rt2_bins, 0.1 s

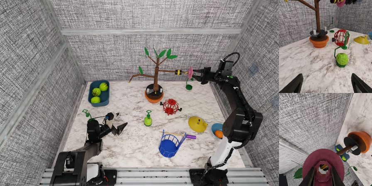R 529 -275 300, 69 62 -37, -50 4 -86, 29. L 286 187 148, 66 -74 -13, -75 -67 0, 82. Camera -123 70 887, 64 0 -77, 0 -100 -1

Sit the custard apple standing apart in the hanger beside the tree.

0 128 130 128 128 128 128 255 128 128 128 128 128 128 29
